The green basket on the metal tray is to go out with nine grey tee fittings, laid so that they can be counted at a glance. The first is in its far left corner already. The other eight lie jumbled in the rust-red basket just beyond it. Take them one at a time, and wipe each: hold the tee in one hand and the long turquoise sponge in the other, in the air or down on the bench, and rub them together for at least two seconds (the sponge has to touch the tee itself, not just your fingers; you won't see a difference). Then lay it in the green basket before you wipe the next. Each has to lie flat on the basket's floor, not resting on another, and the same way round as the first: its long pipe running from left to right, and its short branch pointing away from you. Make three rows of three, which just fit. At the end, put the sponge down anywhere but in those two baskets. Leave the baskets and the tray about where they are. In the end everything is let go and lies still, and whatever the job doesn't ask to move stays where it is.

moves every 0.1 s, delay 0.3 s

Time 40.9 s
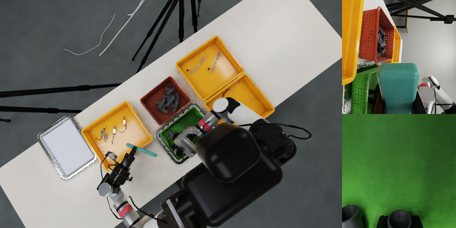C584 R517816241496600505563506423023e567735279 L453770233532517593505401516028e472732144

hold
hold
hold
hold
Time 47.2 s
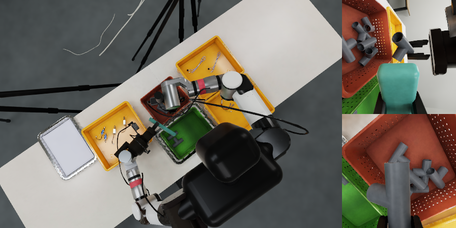C584 R499777294499600500489500599023e563704301 L481776266548517586520402508028e474744165

L524509525503496507490
L528508534503498504490
L523507538
L514504529
L509502517
L499499511
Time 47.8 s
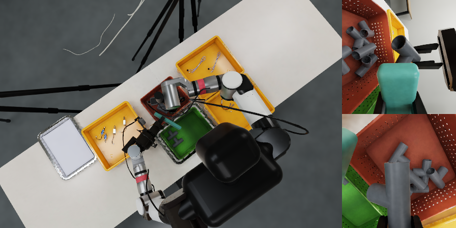C584 R499777294499600500489500599023e563704301 L489780277544517588526404506028e478747170

L493497509
L484494511
L477493513
L479494512
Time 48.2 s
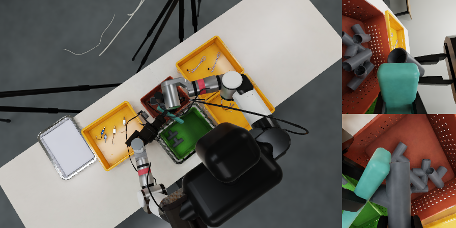C584 R499777294500600501489499599023e563704301 L492781284544517588526404506028e478748177

L485496509
L497499502
L506502497
L516504491
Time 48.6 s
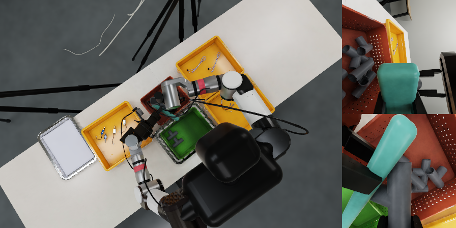C584 R499777294500600501489499599023e563704301 L485779288544517588526404506028e475746182

L523506488
L521505490
L516502493
L505499499
